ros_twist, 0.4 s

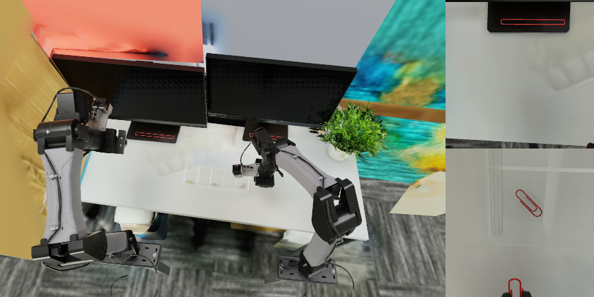R 280 -130 78, -4 11 -99, 100 1 -4, 8. L 274 359 305, 48 2 -88, 0 -100 -2, 91. Camera -107 -3 966, 51 2 -86, 8 -100 2

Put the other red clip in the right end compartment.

right_twist: {linear: {x: -0.010, y: 0.053, z: -0.025}, angular: {x: 0.06, y: 0.00, z: -0.11}}
right_gripper: {position: 0.002}
left_twist: {linear: {x: 0.000, y: 0.000, z: 0.000}, angular: {x: 0.00, y: 0.00, z: 0.00}}
left_gripper: {position: 0.092}
